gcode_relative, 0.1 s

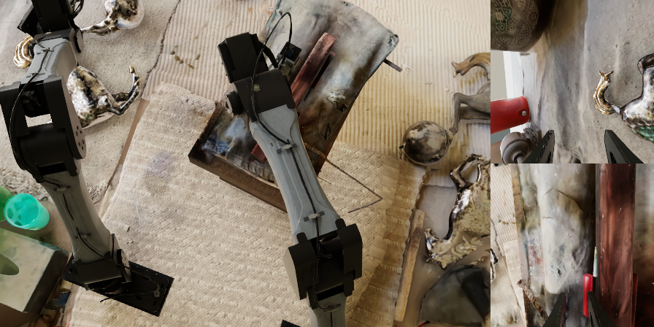R 380 54 307, 34 1 -94, -16 -98 -7, 23. L 435 590 196, 28 74 -61, 2 -65 -76, 49. Camera 24 -43 1229, 25 9 -96, 35 -94 0

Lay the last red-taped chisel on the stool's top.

T1 G91 G1 X0.0 Y0.9 Z6.6 A0.1 B-1.0 C0.0 S22.8
T2 G91 G1 X0.0 Y0.0 Z0.0 A0.0 B0.0 C0.0 S50.4
